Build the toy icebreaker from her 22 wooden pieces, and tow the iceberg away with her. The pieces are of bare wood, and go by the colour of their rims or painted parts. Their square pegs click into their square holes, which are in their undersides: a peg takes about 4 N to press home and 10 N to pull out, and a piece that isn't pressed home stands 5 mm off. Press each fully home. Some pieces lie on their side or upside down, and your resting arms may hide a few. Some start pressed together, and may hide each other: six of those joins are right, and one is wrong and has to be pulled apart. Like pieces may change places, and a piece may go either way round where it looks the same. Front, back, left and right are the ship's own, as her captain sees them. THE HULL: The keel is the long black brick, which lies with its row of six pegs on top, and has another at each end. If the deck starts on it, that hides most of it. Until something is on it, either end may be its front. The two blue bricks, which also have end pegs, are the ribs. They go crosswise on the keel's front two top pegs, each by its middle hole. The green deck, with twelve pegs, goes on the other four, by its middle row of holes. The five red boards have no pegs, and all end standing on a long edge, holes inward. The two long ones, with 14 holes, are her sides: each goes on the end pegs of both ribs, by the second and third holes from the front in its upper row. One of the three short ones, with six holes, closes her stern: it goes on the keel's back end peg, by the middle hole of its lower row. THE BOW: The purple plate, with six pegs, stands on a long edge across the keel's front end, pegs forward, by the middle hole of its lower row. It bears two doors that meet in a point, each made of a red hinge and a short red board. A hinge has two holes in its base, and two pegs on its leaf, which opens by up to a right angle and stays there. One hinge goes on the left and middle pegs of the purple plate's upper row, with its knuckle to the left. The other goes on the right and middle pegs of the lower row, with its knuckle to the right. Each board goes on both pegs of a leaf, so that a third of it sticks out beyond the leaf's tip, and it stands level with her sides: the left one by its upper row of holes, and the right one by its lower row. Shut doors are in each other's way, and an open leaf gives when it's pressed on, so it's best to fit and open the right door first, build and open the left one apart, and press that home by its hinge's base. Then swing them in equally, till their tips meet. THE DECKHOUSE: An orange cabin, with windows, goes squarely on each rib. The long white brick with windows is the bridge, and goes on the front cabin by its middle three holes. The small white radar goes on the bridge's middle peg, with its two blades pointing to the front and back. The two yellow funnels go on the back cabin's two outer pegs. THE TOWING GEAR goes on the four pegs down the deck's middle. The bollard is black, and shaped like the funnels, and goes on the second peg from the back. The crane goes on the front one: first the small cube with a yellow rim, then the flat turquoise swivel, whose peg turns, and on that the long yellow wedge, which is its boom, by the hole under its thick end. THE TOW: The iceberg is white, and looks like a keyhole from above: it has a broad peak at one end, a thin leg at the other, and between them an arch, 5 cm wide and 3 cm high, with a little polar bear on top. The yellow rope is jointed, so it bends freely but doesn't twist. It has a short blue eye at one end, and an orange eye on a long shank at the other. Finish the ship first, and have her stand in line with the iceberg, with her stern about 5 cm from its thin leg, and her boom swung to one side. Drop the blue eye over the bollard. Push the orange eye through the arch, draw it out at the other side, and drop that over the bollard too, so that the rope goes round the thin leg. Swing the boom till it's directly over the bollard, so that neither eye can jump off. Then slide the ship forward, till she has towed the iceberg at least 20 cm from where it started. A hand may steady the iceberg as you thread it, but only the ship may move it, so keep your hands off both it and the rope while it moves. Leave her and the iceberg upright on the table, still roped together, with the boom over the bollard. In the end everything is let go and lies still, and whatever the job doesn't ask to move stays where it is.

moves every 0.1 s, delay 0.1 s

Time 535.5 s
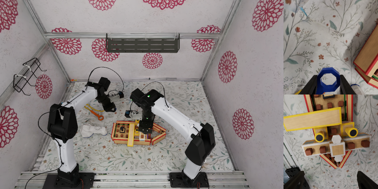C551 R505676340494600508522494597091 L453698381529595509543495410038

R505499495505514508500 L518472473504497499490
R508500492505515508500 L520472466504497499490
R505499495504512507500 L516473476505498498490
R504498496505512508500 L515476474505498497490
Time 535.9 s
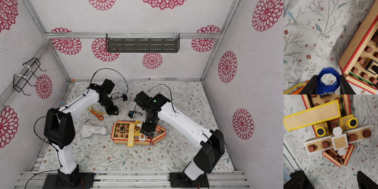C551 R508676337490599512533492594091 L460693371528596509543495410038

R505501496505513508500 L514481471505497497490
R508504492504515509500 L515484464505497498490
R505501495504512508500 L515482475506498497490
R503501496504513509500 L515485477507498496490
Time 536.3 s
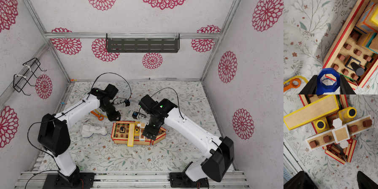C551 R512676334486598516542492590091 L464692359527596507543494410038

R503504496504514510500 L512491476507497495490
R506506494504515510500 L510496470506496496490
R504503496504511508500 L510491480507497496490
R504504496505514511500 L510487494508497495490
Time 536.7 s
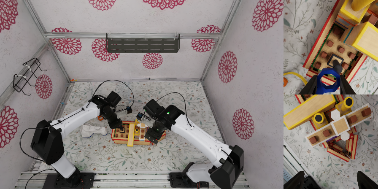C551 R514677331482596520552492585091 L466694348526596506544494410038

R506508494505517513500 L507487504508497495490
R505509495503514511500 L504488506507497495490
R503506497504514512500 L503488504507498496490
R500506500504514512500 L503487504507499495490
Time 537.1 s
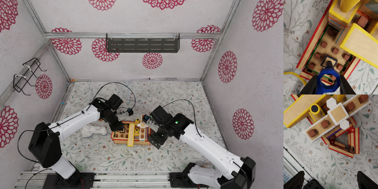C551 R518679327477594525562494579091 L467695348527596508545495411038

R502510497503514511500 L503487503507499496490
R500506499503511510500 L503487503507499496490
R497502504503508508500 L504489502506499496490
R495501506502505506500 L504490501506499495490
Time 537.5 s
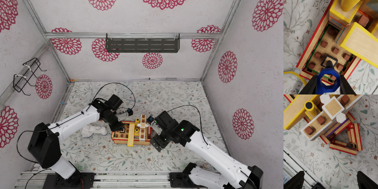C551 R520681325473592529570498572091 L467695348527596509546495411038

R495501506502503504500 L504492502506500495490
R495502504501502503500 L504494503507500495490
R495502504501502503500 L505495504507500495490
R496501503501502503500 L506495504507500495490
